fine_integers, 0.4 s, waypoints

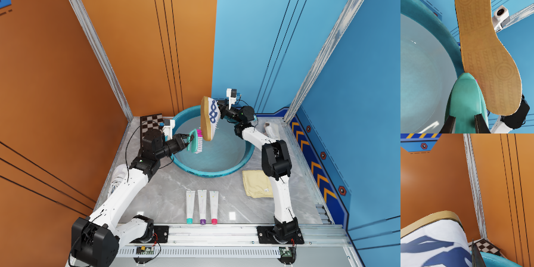R 532 6 338, 28 90 34, 96 -23 -18, 14. L 326 103 308, 61 -77 -19, -30 -45 84, 18. Camera -124 57 882, 64 1 -77, 1 -100 0
53199,638,33841,-11689,-7028,-14444,1362,32648,10307,30758,18445,1214,8581,1761

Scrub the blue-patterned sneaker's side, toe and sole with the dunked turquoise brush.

53441,1153,33551,-11710,-6851,-14586,0,31736,9500,33911,17502,279,9135,0
